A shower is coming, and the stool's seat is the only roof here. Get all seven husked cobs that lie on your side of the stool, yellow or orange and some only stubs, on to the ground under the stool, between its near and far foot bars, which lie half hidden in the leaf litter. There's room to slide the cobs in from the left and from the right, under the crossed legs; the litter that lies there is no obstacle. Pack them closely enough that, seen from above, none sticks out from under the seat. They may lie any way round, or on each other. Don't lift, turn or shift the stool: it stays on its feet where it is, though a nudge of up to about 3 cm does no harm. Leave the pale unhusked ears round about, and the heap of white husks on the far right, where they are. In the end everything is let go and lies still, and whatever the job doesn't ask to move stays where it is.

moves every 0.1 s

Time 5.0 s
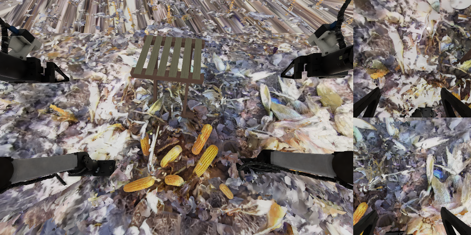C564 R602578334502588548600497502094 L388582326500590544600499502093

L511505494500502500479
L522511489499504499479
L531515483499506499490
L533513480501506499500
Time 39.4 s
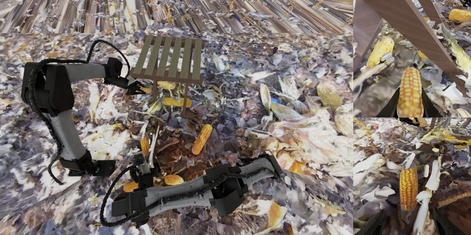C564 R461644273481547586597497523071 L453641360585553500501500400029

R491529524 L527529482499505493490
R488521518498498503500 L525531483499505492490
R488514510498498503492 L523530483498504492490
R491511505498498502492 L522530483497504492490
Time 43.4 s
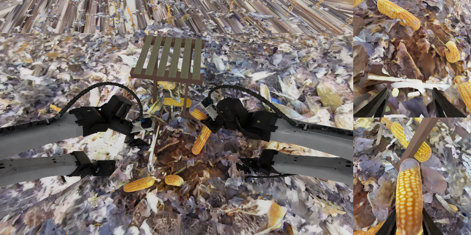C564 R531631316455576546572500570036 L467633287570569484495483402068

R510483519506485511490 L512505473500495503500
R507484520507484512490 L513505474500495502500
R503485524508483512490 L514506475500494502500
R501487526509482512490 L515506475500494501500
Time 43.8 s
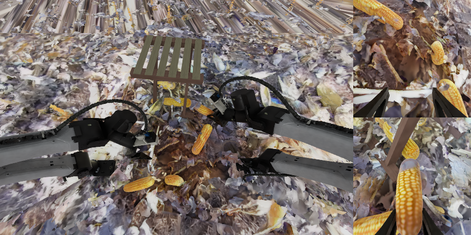C564 R539632323449575543567503574036 L471635273568571479492480402068

R497490529510482512490 L516505476500494500500
R495491531511481512490 L517505477500493499500
R490489534513481513490 L518505477500493498500
R486486538514480514490 L519505476500493498500
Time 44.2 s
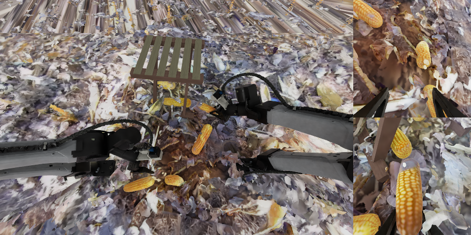C564 R544640331442573536559507581036 L474637259566571475489476404068

R482476531515484513490 L516502490501492497500
R479470533517485514490 L516503493501491497500
R479470531517486514490 L515505494501491498500
R480475532515486513490 L515507490501493498500
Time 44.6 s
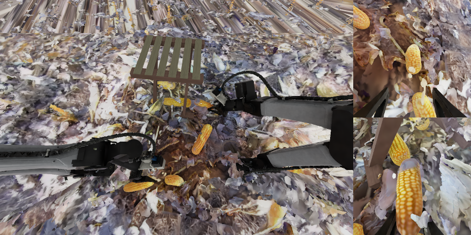C564 R542641338434568533550507586036 L477638252566570474490474404068

R484476526513489511490 L513505495502494498500
R484474522512490510490 L512505500502493498500
R484473521512491510490 L512504501502493497500
R485475521511492510490 L511504499502494497500
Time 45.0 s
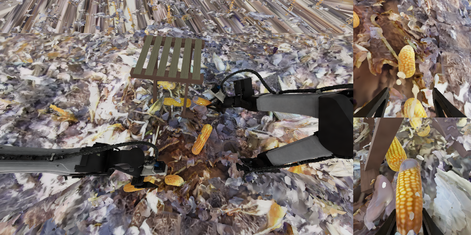C564 R540641343430564531545505589036 L479639248566570473490473404068

R487477519510492509490 L510504500502494498500
R487477518510492509490 L510503501502494498500
R487476518510493509490 L510503502502494497500
R487476517510493509490 L510503501502495497500
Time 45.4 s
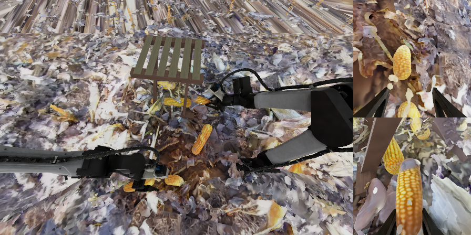C564 R539642345427562530542505591036 L480640245566570473491472405068

R488476515510493508490 L510503502502495497500
R489476514509494508490 L508503505503495498500
R490476512509495507490 L507502507503495497500
R491476510508496507490 L507501508503495497500
